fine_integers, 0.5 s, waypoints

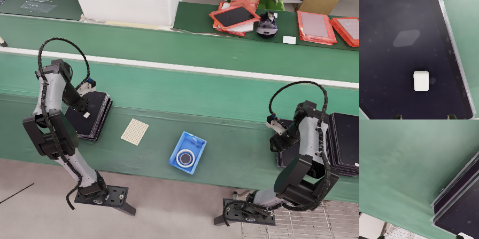R 250 -410 134, 0 0 -100, 49 -87 -1, 59. L 327 451 153, 7 1 -100, -43 -90 -4, 38. Camera -120 -15 931, 49 3 -87, 10 -99 2
24999,-41023,13382,-30338,-7960,45,5860,32728,45124,15345,-30380,6872,-959,3817

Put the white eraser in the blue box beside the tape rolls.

25007,-41019,13391,-30336,-7959,37,5762,33106,45300,11811,-30391,6849,-967,3801
